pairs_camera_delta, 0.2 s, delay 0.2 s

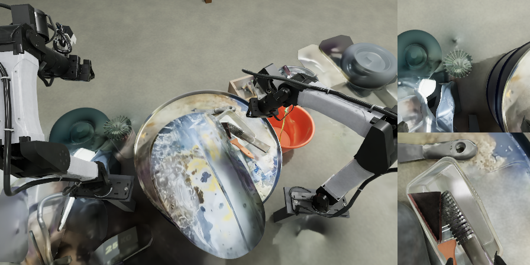R 206 -69 841, -26 24 94, 96 -4 27, 31. L -384 -182 689, -1 1 100, 100 6 0, 92. Camera 1253, 2 -49 -87

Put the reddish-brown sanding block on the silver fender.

R: position x=-46 y=+42 z=+11 rotation rx=-1.4 ry=-0.5 rz=+1.2 grip=-6
